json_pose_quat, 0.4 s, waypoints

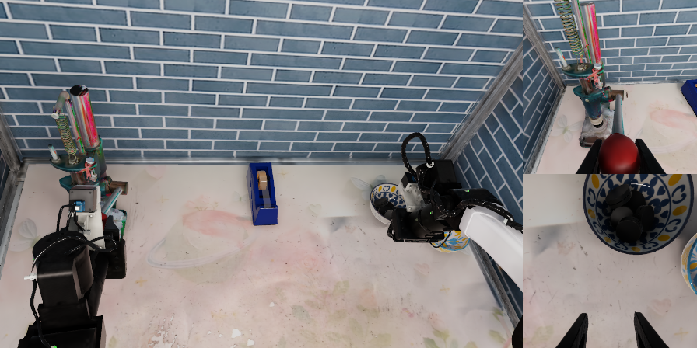R 458 -301 103, 33 -3 -94, -7 -100 1, 44. L 389 318 281, 94 -2 -35, -3 -100 -2, 32. Camera 3 194 888, 61 -19 -77, -12 -98 14
{"right": {"position": [0.458, -0.301, 0.103], "rotation": [0.008, 0.985, -0.032, 0.170], "gripper": 0.044}, "left": {"position": [0.389, 0.318, 0.281], "rotation": [0.000, 0.820, -0.020, 0.572], "gripper": 0.032}}

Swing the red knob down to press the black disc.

{"right": {"position": [0.415, -0.269, 0.128], "rotation": [-0.010, 0.978, 0.038, 0.206], "gripper": 0.043}, "left": {"position": [0.341, 0.316, 0.182], "rotation": [0.023, 0.866, -0.041, 0.498], "gripper": 0.020}}
